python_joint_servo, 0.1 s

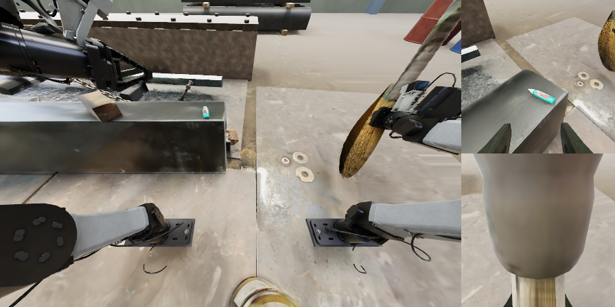R joints -32 77 42 13 -7 -6, 369 -503 293, 85 -37 -38, -39 -92 4, 26. L joints 25 71 91 -74 59 48, 278 271 480, 64 -65 -42, -71 -71 2, 49. Camera -47 69 602, 60 0 -80, 0 -100 0
right.servo_j([-0.551, 1.348, 0.737, 0.223, -0.123, -0.100])
right.gripper.move(0.026)
left.servo_j([0.437, 1.246, 1.596, -1.293, 1.028, 0.846])
left.gripper.move(0.049)

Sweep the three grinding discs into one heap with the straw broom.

right.servo_j([-0.573, 1.367, 0.769, 0.224, -0.130, -0.117])
right.gripper.move(0.000)
left.gripper.move(0.048)
